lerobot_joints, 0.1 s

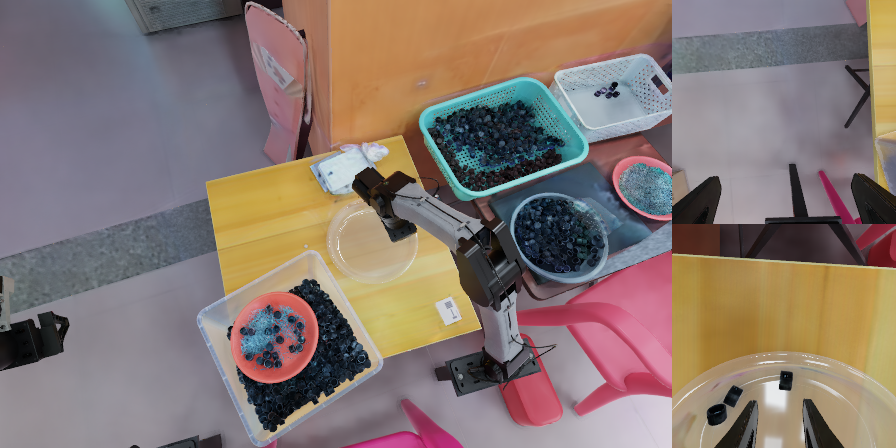R joints 24 124 97 -68 19 110, 381 -294 20, 5 -33 -94, -100 -9 -3, 33. L joints 13 77 98 -85 6 12, 275 445 272, 45 0 -89, -1 -100 0, 92. Camera 51 -28 966, 37 -10 -92, -26 -96 0
{"right_j1.pos": 23.6, "right_j2.pos": 123.9, "right_j3.pos": 97.0, "right_j4.pos": -68.1, "right_j5.pos": 18.6, "right_j6.pos": 109.6, "right_grip.pos": 36, "left_j1.pos": 12.9, "left_j2.pos": 77.4, "left_j3.pos": 98.1, "left_j4.pos": -84.5, "left_j5.pos": 5.9, "left_j6.pos": 12.2, "left_grip.pos": 100}

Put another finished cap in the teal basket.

{"right_j1.pos": 23.8, "right_j2.pos": 124.1, "right_j3.pos": 96.4, "right_j4.pos": -67.8, "right_j5.pos": 19.5, "right_j6.pos": 109.4, "right_grip.pos": 37, "left_j1.pos": 12.9, "left_j2.pos": 77.4, "left_j3.pos": 98.1, "left_j4.pos": -84.5, "left_j5.pos": 5.9, "left_j6.pos": 12.2, "left_grip.pos": 100}
